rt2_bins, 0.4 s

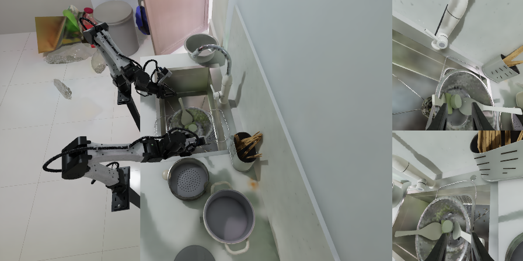R 381 -188 404, 72 46 -52, 16 -84 -52, 30. L 311 93 406, 92 -12 -38, 11 -84 54, 30. Camera 324 -612 1245, 7 49 -87, 99 -14 0

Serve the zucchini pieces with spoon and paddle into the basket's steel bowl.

0 116 120 156 129 128 128 174 116 129 158 127 127 128 173
